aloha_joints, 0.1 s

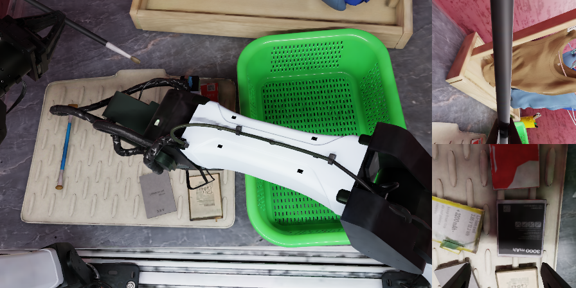R joints 66 129 110 -62 12 65, 228 111 60, 26 3 -96, 0 -100 -3, 73. L joints 22 83 41 24 51 -55, 402 325 206, 85 -50 -18, -4 -41 91, 10. Camera 7 11 705, 34 9 -94, 3 -100 -8
[0.380, 1.443, 0.715, 0.421, 0.894, -0.952, 0.10, 1.146, 2.255, 1.919, -1.090, 0.209, 1.138, 0.77]

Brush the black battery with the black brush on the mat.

[0.380, 1.443, 0.715, 0.421, 0.894, -0.952, 0.00, 1.074, 2.303, 2.158, -1.290, 0.228, 1.043, 0.77]
